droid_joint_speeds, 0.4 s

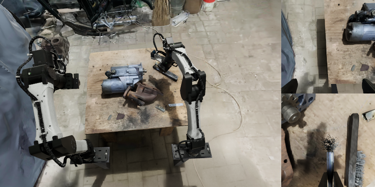R joints 10 132 125 -69 -11 -37, 491 -158 104, 19 23 -95, 75 -66 -1, 9. L joints 13 77 99 -84 5 10, 273 327 307, 48 2 -88, 2 -100 -1, 94. Camera -173 -9 931, 51 -1 -86, -4 -100 -2

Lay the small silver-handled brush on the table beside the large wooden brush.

[0.00, 0.08, -0.36, 0.43, -0.01, 0.01, 0.95, 0.00, 0.00, 0.00, 0.00, 0.00, 0.00, 0.00]
